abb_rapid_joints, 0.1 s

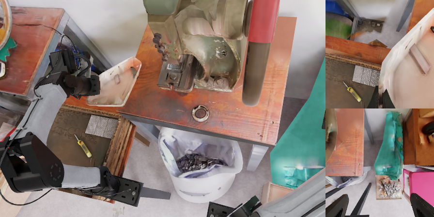R joints -41 90 110 -88 -17 -36, 276 -391 320, 46 -2 -89, -2 -100 1, 92. L joints 22 86 61 -41 -1 10, 322 354 132, 38 18 -91, 22 -97 -9, 5. Camera 43 -188 870, 29 32 -90, 25 -93 -25
T_ROB_R: MoveAbsJ [-40.7,90.3,110.2,-87.5,-16.9,-36.4], vmax, fine, tool0;
T_ROB_R: g_MoveTo 92.2;
T_ROB_L: MoveAbsJ [21.8,85.7,61.5,-41.1,-1.2,10.4], vmax, fine, tool0;
T_ROB_L: g_MoveTo 5.5;

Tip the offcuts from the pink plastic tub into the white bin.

T_ROB_L: MoveAbsJ [20.7,84.2,63.8,-47.1,-3.8,10.6], vmax, fine, tool0;
T_ROB_L: g_MoveTo 0.0;
